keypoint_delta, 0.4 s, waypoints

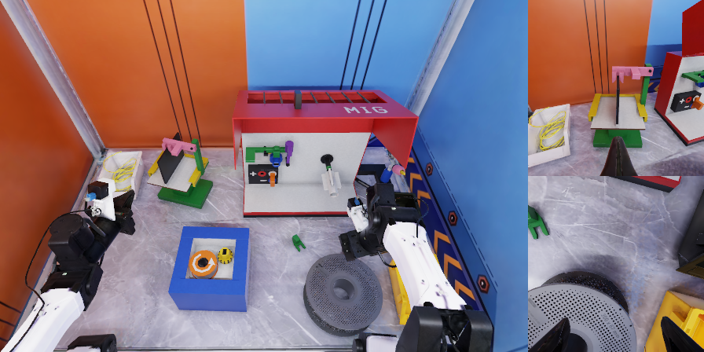R 260 748 388, 0 97 26, 97 -6 22, 84. L -329 616 463, 25 8 96, 97 1 -25, 0. Camera 873, 0 76 65, 100 0 0

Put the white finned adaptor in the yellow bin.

R486505524495470576486462573 L500500500499499500499499500
